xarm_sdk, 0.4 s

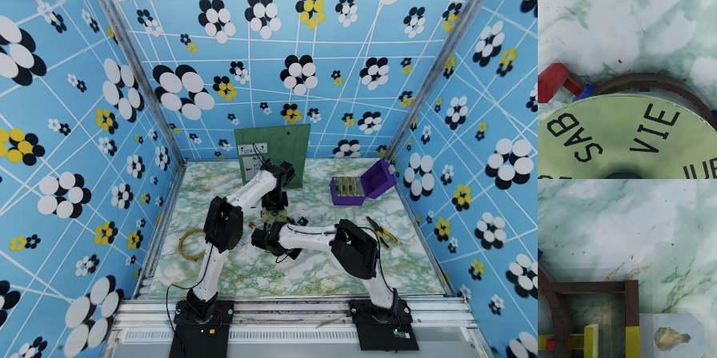R 239 -29 40, 44 -40 -80, -67 -74 1, 50. L 355 54 100, 0 -1 -100, 7 -100 1, 25. Camera -129 66 893, 64 1 -77, 0 -100 -2
right.set_servo_cartesian([239.3, -28.7, 40.1, 179.3, -36.6, -41.6])
right.set_gripper_position(454)
left.set_servo_cartesian([354.5, 54.0, 100.1, 179.4, -0.1, 3.9])
left.set_gripper_position(231)

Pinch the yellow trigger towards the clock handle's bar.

right.set_servo_cartesian([245.4, -27.5, 29.8, 179.9, -36.0, -41.1])
right.set_gripper_position(462)
left.set_servo_cartesian([354.5, 54.1, 100.1, 179.5, -0.1, 3.9])
left.set_gripper_position(0)
